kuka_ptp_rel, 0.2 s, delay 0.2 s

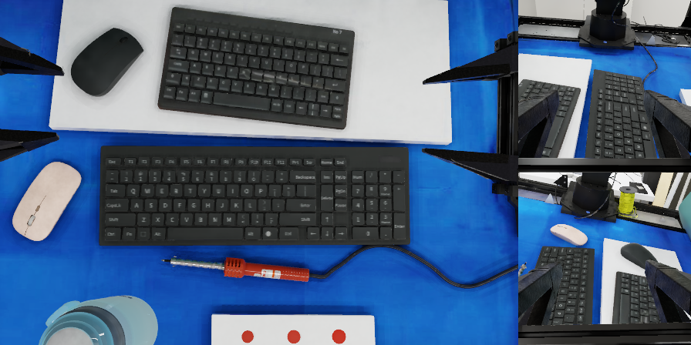R joints 0 -51 69 2 -13 -14, 0 -176 273, 1 100 -8, 97 1 22, 62. L joints 1 -56 72 -2 -12 -2, 6 193 269, 2 -100 -6, -100 -3 7, 61. Camera -159 17 764, 20 -5 -98, 1 -100 5

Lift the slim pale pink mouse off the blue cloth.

R: PTP_REL {A1 0.76, A2 4.31, A3 -4.51, A4 -1.88, A5 6.81, A6 -2.33}
L: PTP_REL {A1 0.02, A2 -0.63, A3 -0.66, A4 -0.22, A5 7.79, A6 -4.08}
